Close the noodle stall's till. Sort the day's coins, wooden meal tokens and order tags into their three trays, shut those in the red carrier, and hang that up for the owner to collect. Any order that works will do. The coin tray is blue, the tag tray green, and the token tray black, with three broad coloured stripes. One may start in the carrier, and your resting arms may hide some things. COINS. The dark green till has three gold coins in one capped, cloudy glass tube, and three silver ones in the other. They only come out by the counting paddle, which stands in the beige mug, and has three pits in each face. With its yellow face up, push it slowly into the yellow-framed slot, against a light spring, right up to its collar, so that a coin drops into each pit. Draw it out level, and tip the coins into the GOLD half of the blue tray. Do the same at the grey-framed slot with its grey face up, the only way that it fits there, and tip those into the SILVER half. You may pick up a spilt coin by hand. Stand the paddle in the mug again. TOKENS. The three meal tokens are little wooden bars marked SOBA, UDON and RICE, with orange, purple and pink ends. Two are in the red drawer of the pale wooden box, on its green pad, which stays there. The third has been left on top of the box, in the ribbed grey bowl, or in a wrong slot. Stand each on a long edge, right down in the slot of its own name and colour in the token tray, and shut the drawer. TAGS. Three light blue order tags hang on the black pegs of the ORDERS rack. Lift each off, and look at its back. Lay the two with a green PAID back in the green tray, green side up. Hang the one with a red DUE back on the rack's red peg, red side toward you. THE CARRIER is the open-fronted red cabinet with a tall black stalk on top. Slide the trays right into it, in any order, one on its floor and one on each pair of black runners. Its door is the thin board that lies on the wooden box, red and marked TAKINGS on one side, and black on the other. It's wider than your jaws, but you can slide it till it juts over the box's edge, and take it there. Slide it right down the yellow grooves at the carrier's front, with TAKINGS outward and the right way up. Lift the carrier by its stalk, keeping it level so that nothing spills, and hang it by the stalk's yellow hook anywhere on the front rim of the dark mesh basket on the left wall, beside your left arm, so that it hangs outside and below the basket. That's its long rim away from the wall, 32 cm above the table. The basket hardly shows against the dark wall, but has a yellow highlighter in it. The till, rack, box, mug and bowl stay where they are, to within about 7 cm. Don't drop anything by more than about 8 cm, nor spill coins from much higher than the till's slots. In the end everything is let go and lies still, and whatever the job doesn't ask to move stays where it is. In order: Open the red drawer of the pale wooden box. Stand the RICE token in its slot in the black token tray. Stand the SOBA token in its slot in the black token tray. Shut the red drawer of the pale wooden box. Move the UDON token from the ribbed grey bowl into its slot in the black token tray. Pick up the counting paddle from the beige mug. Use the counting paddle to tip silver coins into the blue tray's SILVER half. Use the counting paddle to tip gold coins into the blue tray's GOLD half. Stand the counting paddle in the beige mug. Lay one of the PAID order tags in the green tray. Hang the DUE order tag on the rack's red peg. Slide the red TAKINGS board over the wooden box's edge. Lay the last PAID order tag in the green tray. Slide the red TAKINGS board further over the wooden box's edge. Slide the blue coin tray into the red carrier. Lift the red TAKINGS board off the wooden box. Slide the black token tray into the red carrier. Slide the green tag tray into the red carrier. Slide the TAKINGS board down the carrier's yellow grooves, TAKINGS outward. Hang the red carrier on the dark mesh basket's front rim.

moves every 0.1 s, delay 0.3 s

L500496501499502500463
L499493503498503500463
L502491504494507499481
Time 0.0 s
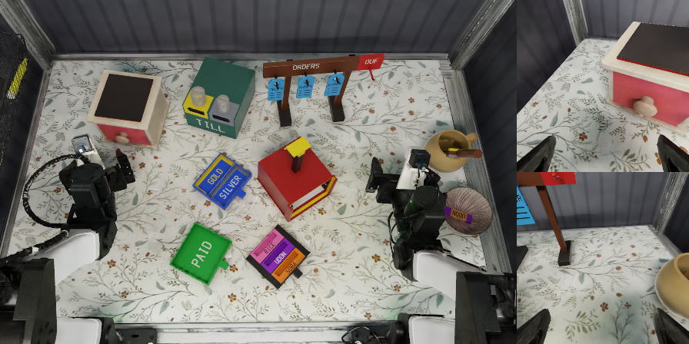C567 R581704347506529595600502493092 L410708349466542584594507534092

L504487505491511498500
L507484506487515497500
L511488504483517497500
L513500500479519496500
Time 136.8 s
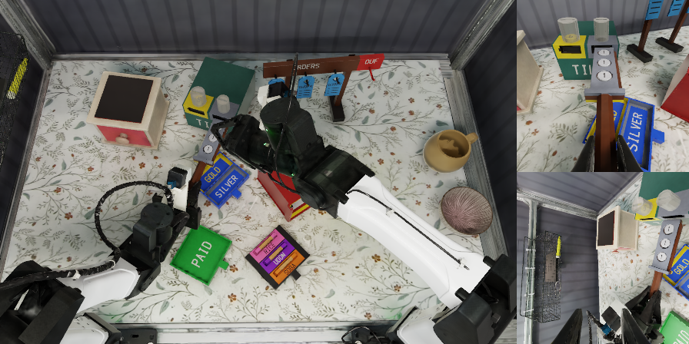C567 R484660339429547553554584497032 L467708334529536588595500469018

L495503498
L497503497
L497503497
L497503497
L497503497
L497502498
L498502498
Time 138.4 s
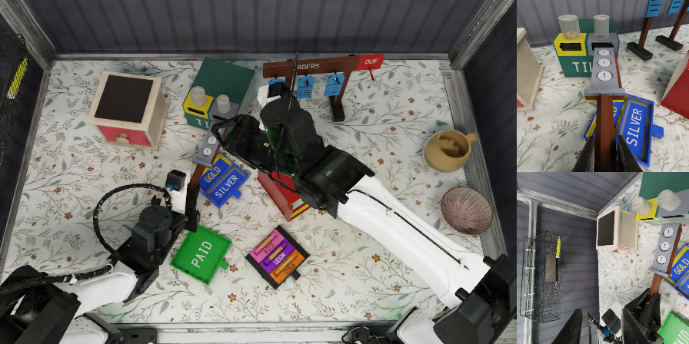C567 R484660339429547553554584497032 L466709333529537588595500469018

L499500498501501505490
L498499494503503511490
L498498490504504517490
L496498487504505522490
L497499485504506526490
L496501484504506528490
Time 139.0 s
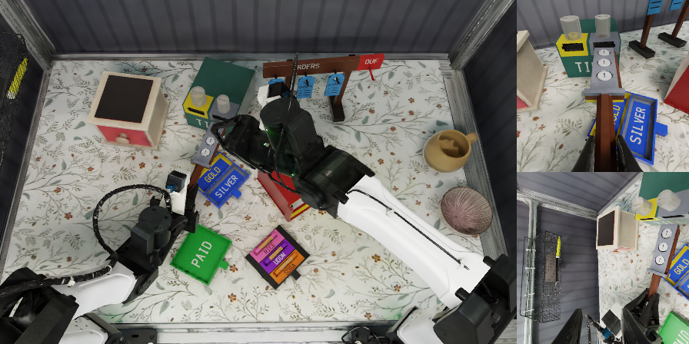C567 R484660339429547553554584497032 L465709332528537589595503469018

L495504483504506530490
L495505482503506531490
L494505483503506531490
L493503484504506531490
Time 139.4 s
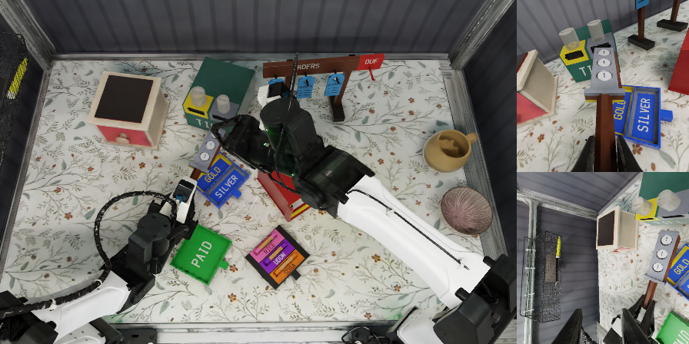C567 R484660339429547553554584497032 L464706328524537590589528465018

L492504484504506531490
L492505483504506531490
L493504483504506531490
L493503484504505531490
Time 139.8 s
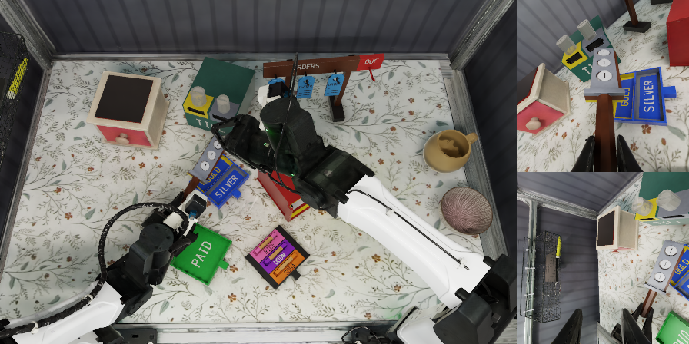C567 R484660339429547553554584497032 L463705324521538590578550462018

L493502485503505531490
L496493490503505530490
L500485496503506529490
L506481509500507523490
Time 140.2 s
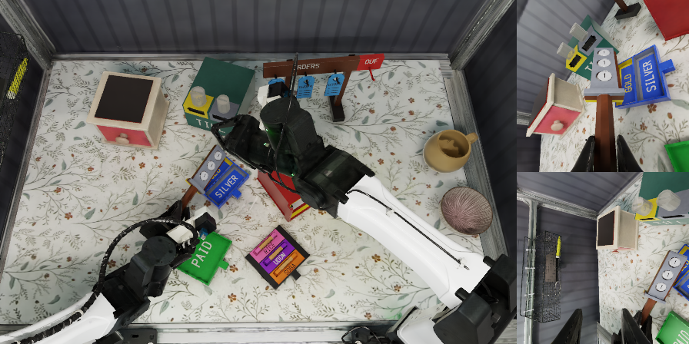C567 R484660339429547553554584497032 L461705318516537591555573460018

L512478518497506516490
L513481521495506510490
L512489517493506507490
L510502509494506505490
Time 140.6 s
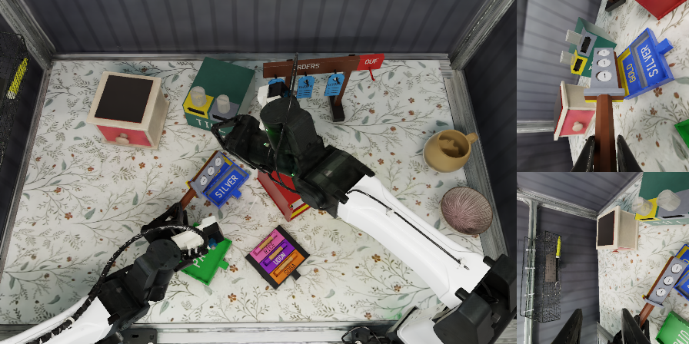C567 R484660339429547553554584497032 L461701317512538591533585460018

L509509503495505503490
L508512501496504502490
L507510501498503501490
L506508501499503500490
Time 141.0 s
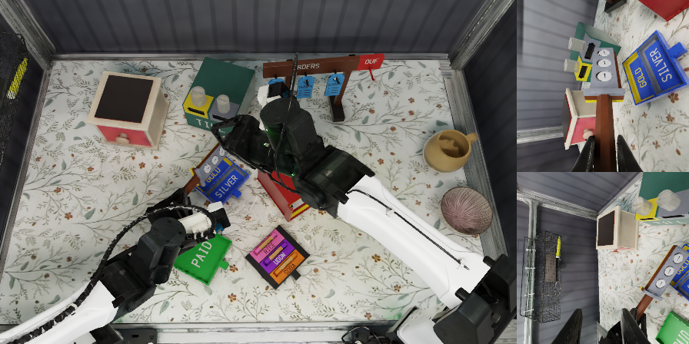C567 R484660339429547553554584497032 L463697322512542590526586456018

L505507501
L506507500
L505507500
L505504501
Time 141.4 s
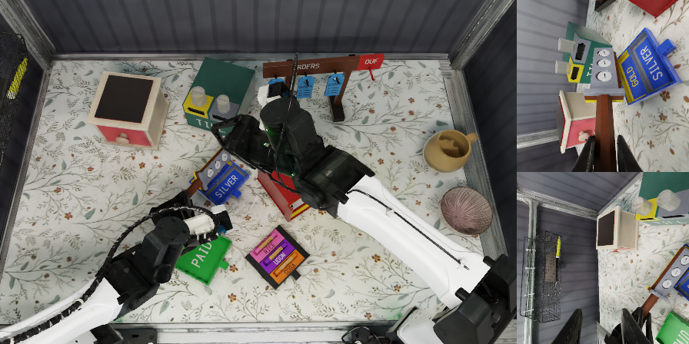C567 R484660339429547553554584497032 L464701322512546588523585453018

L505502501
L506499501
L506500501
L505501501
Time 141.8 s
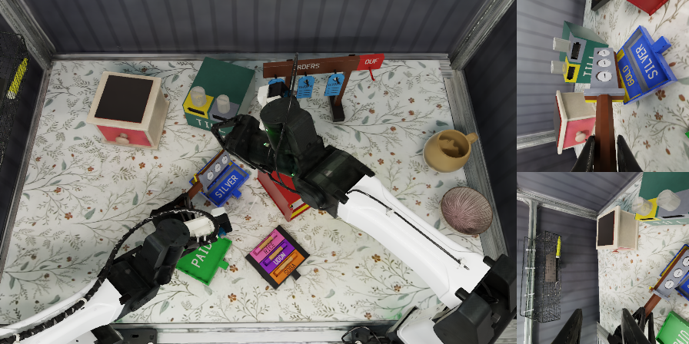C567 R484660339429547553554584497032 L464703322513546588522585452018

L505501501
L505501500
L504500500
L502499500
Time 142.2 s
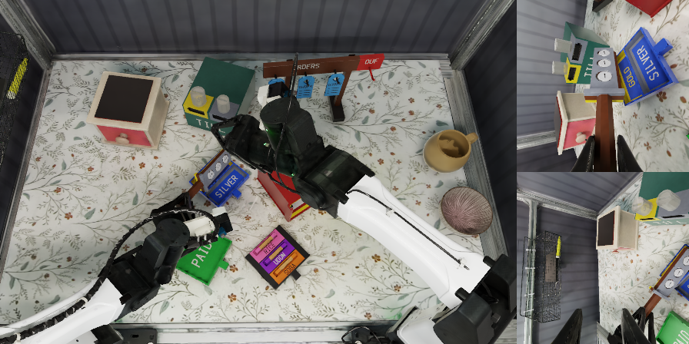C567 R484660339429547553554584497032 L464703322513545588522585453018

hold
hold
hold
hold
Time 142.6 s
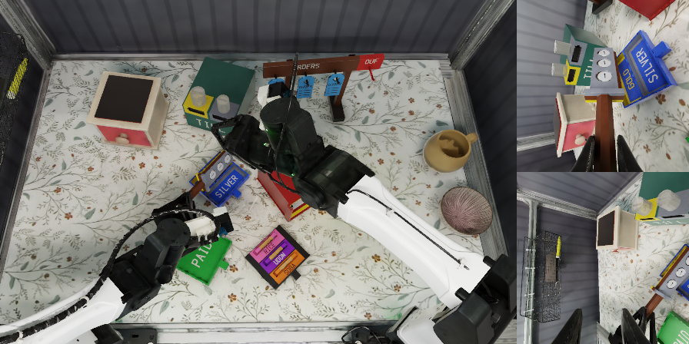C567 R484660339429547553554584497032 L465703322514545588523585453018

L499502501500502499490
L497503503501504500490
L496506504501507500490
L496506505502509501490
L498504505502511501490
L501502504503512501490
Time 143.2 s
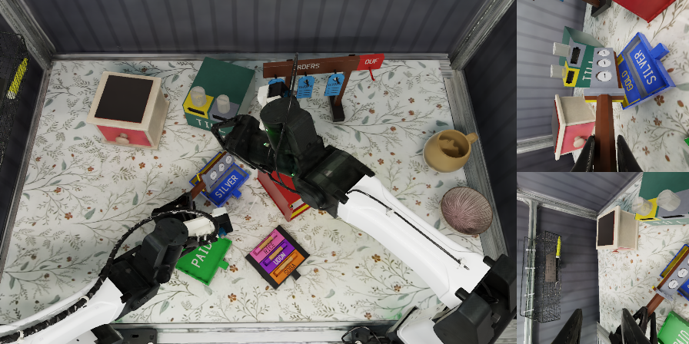C567 R484660339429547553554584497032 L465703322516545588523585452018

L502502504503512501490
L503503503503512501490
L504502502502509501490
L505499500502507500490
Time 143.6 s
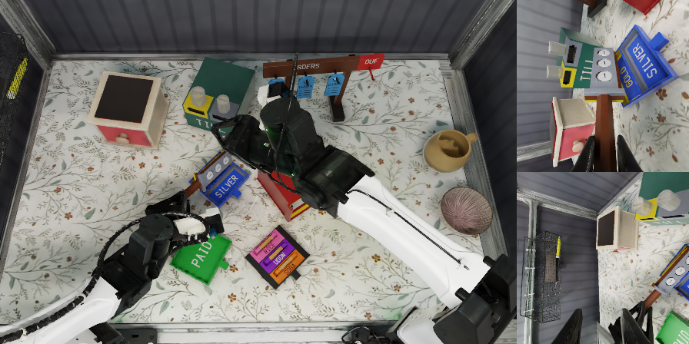C567 R484660339429547553554584497032 L462706324522545587519585451018

L505497500501505500490
L503498500501503500490
hold
hold
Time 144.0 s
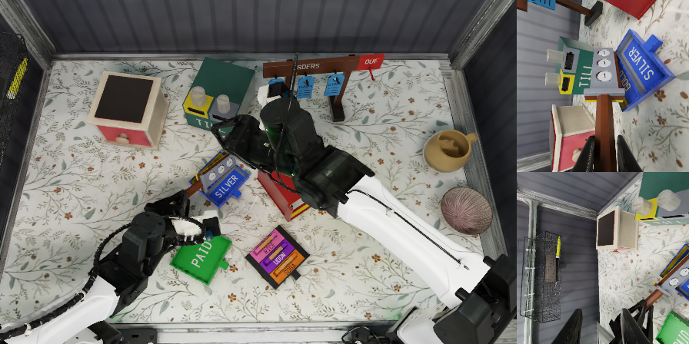C567 R484660339429547553554584497032 L462707325528544585515586450018

hold
hold
hold
R498508500496500499506 L500500499502501502490
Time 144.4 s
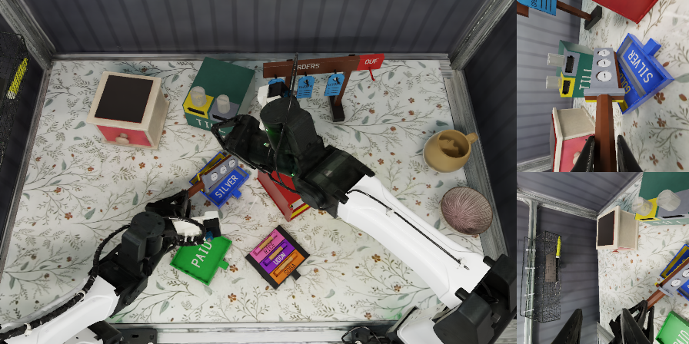C567 R484660339429547553554584497032 L463707325530544585514586450018

R496516500492500498506 L501500498503501504490
R495523497487500495500 L501500499507503508490
R496527492483499493500 L501499500511504512490
R498530488479498491500 L501499500514506516490
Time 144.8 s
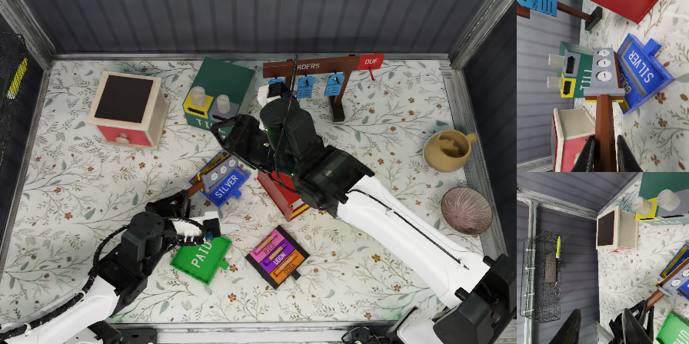C567 R484660340430548552554584496036 L463707325530544585513586451018

R500532484476498490500 L501498501517507518490
R501537482474498489500 L499494503519507519490
R502540480472498488500 L499491504520507519490
R503542478471498487500 L499488505521508519490
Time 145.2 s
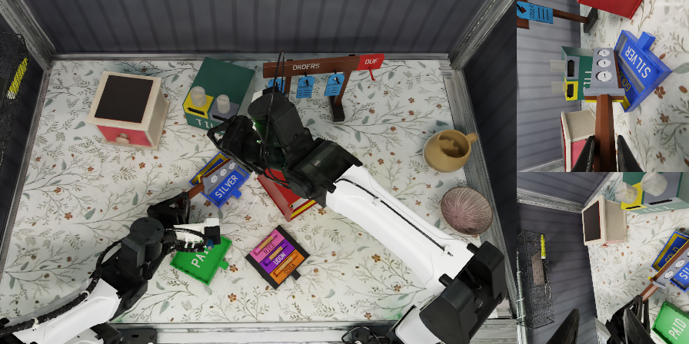C567 R482667339432559545559579485038 L462709324530540587501591458018

R504541478471498487500 L499487506522508519490
R505540477471498487500 L500488504522508519490
R506539476471498487500 L501487504522508519490
R505538476472498488500 L502486503522508518490
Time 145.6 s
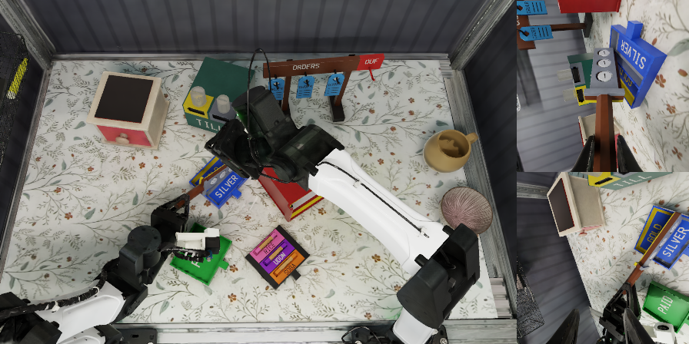C567 R481677336438573528566568468038 L462710324531532589479594474018

R505537475473497488500 L502484503521508516490
R501533476480497491500 L501484503518506512490
R498528478487497493500 L501484502514504508490
R499517483493498496500 L502486502510503504490
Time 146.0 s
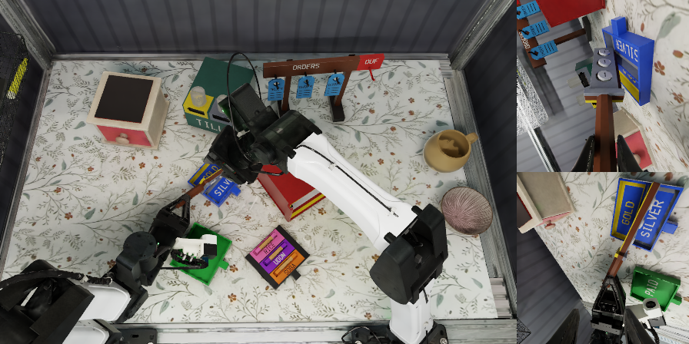C567 R480687333446583509573552456038 L462710325534524591459591492018

R499511488495499498500 L502492500506502502490
R500510489496499498500 L501498500
R501509491496499498500
R501509490496499498500 L500502499
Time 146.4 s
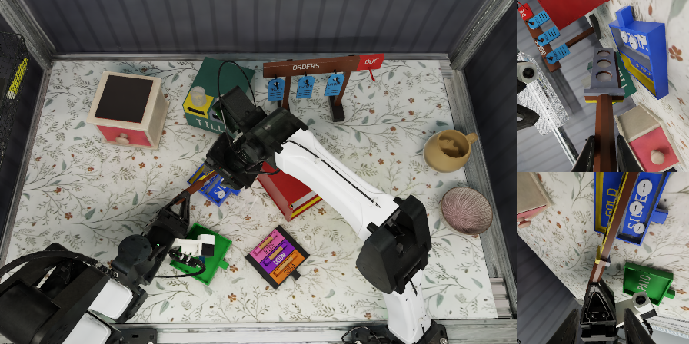C567 R479693331449586500576545452038 L462707325537515592452587505018

R501509490496499498500
R501508490496499498500 L501491502500500499490
R502508490495499498500 L503480504502500499490
R502507491496499498500 L507471501501496499490
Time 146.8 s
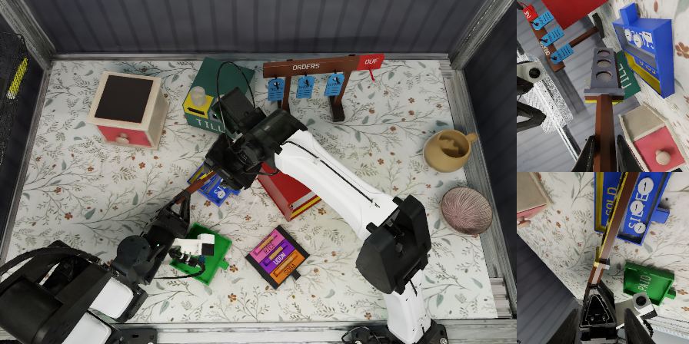C567 R478693331449586500575545452038 L462706325538513592451587508018

R502506493497499498500 L511472499500493500490
R503505494497500498500 L510485497496492502490
R502503496 L507506497491487505490
R502502499 L504515498490483506490
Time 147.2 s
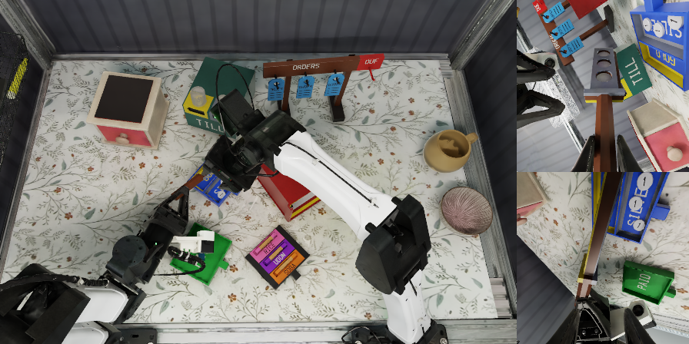C567 R478694329449586498576544452038 L463697325538507592454588513018

R502501501 L504514498492482505490
L500509500495482504490
L496504501497482503490
L497500500498483502490
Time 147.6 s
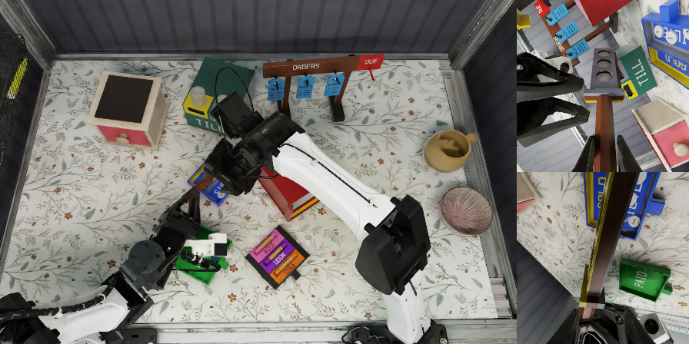C567 R479695328450586496576542451038 L469696322532511594449586507018

L499498499499484502490
L499498499499485502490
L498500499499486502490
L496501499499487502490
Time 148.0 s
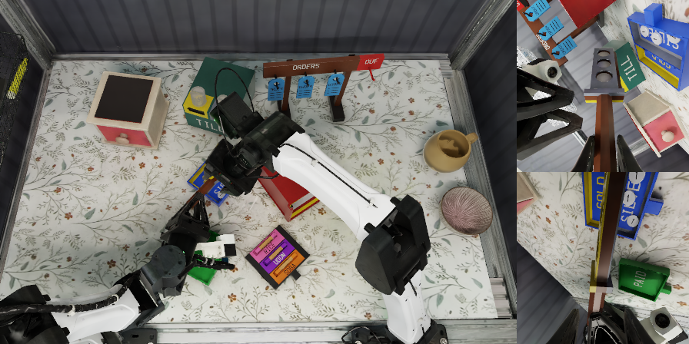C567 R479695328450587496577542451038 L470698321520515597444583499018

L496500500499490501490
L496499501499493500490
L497497501499495500490
L499497501500496499490
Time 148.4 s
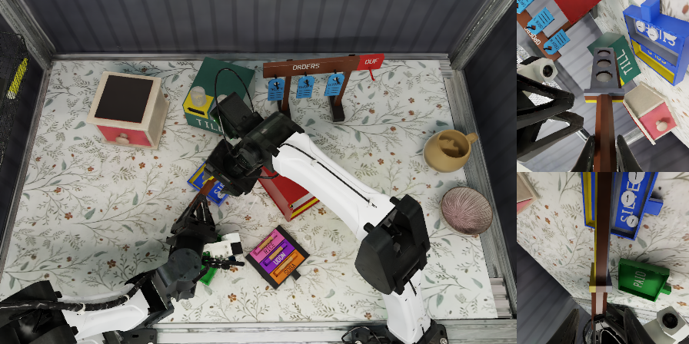C567 R479695328450587496577542451038 L471698320510516598442581493018

L500496501500497499490
L501495501
L501498500
hold
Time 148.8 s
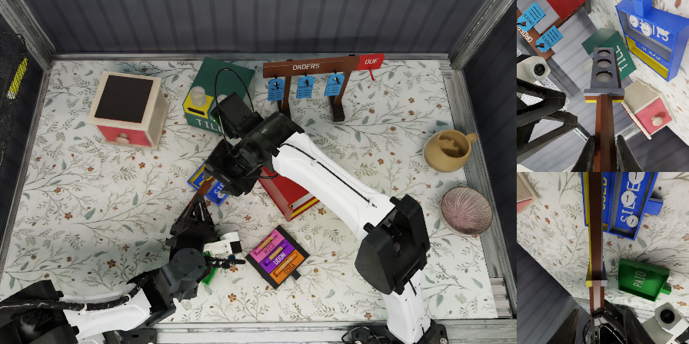C567 R479695328450587496577542451038 L470699321506516598441580490018

hold
hold
L501498500
L501498500
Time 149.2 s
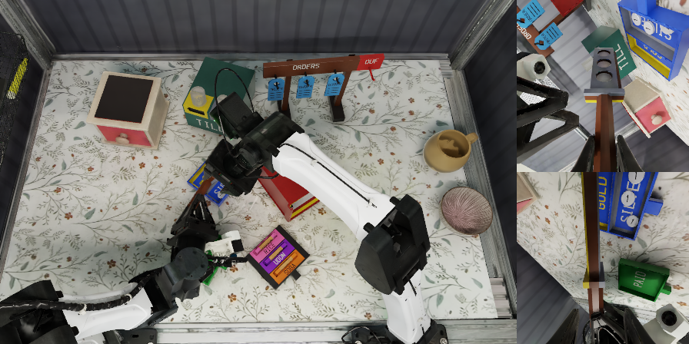C567 R479695328450587496577542451038 L470698321504517599442581489018

hold
hold
hold
hold
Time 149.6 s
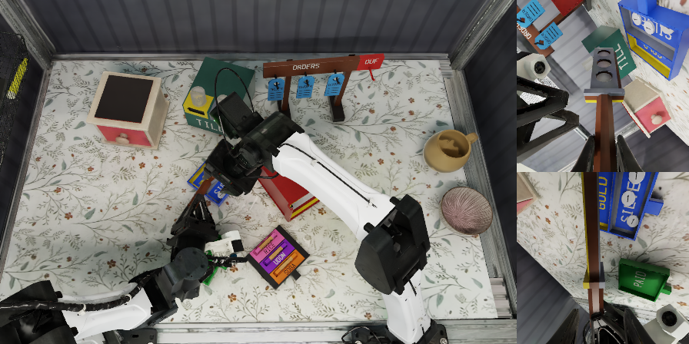C567 R479695328450587496577542451038 L470698321504516599442581489018

R496501501500498500500
R493502502500497499500
R490507502499496499500
R490512500498496498500
R493512497498496498500
R494512495498497499500
R496509494499497499500
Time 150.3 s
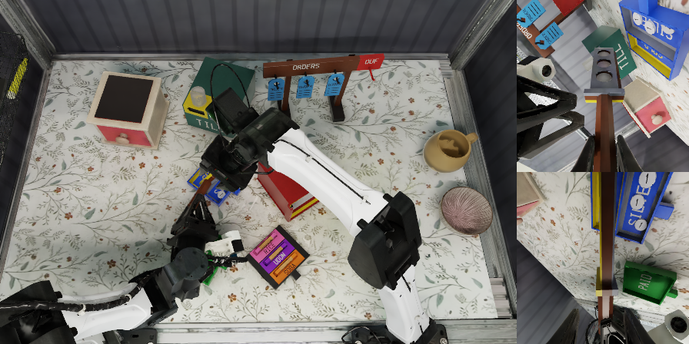C567 R477695330450586496576542451038 L470698321504516599442581489018

R496508495499498500500
R496511496
R496511496
R495512496
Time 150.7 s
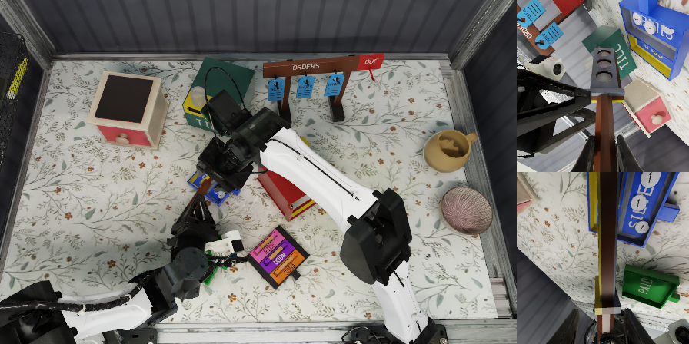C567 R475699330451587494578540452038 L470698321504516599442581489018

R494513494
R495513494
R497511494
R499509495
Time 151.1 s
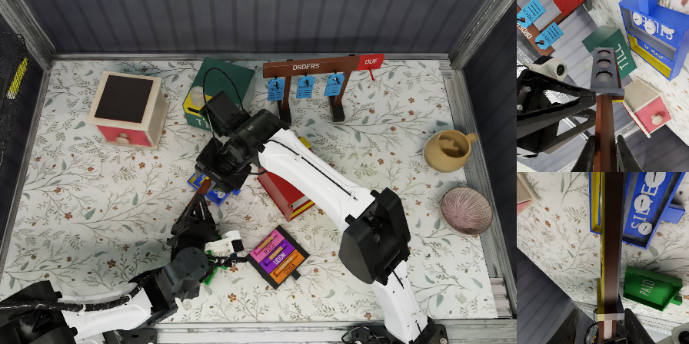C567 R474700331451587495578541452038 L470698321504516599442581489018

R500508496
R500508496
R500508496
R500507496
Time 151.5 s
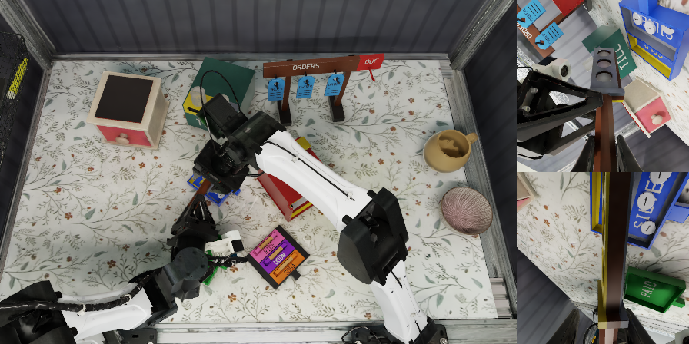C567 R473701330451587494578541453038 L470698321504516599442581489018

R499504497
R499502498
hold
hold
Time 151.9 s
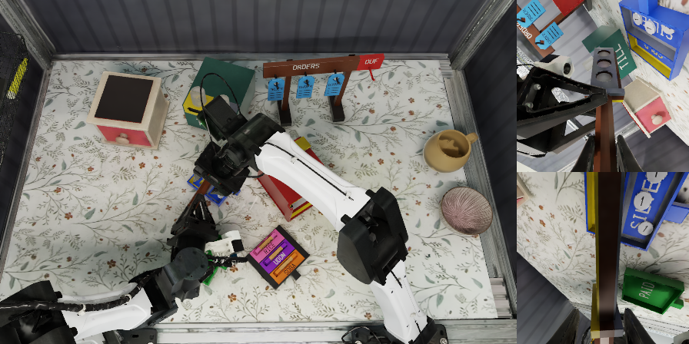C567 R473702330452587493578540453038 L470698321504516599442581489018

hold
hold
R500500500499501500462
R500500500499501500462
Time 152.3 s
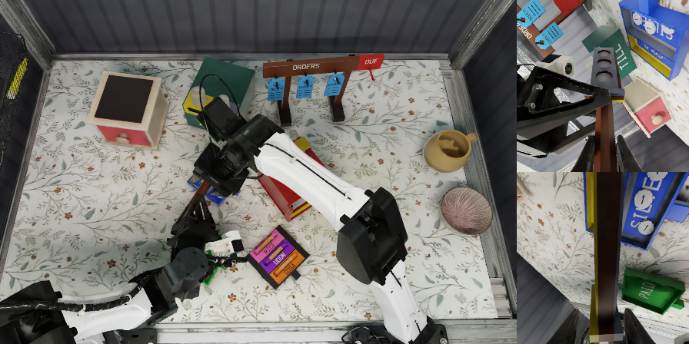C567 R473703329451587493579540453038 L470698321504516599442581489018

R500499500500500500482
R500500500500500500483
R500500500500500500483
hold
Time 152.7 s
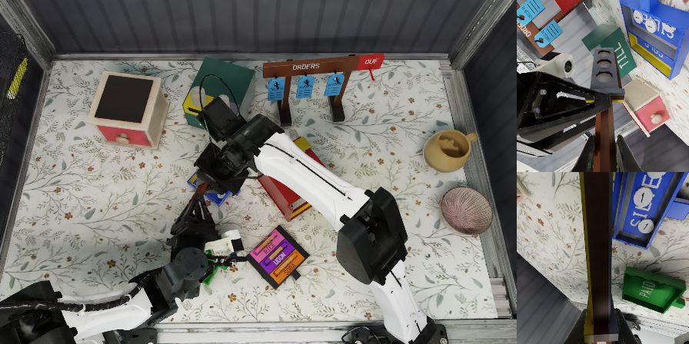C567 R473703329451587493578540452019 L470698321504516599443581489017

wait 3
L501500500500500500535
L500500500500500500535
L500500500500500500524
L498501500
L497502500
L497502500
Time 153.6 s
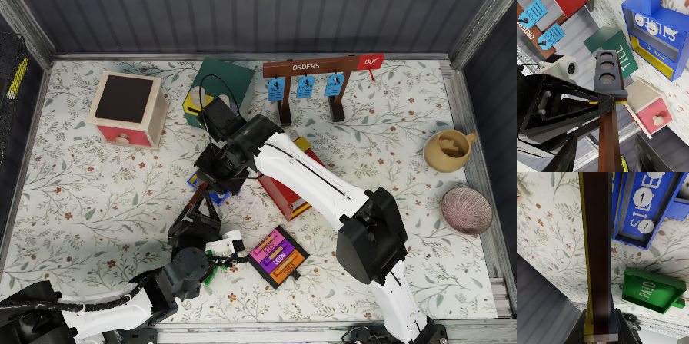C567 R473703329451587493578540452018 L471698321505516599442581490051

L497502500
L494503499498500500500
L490504499497502499500
L490505497494506499500
L491509495491510500500
L495514492487515501500
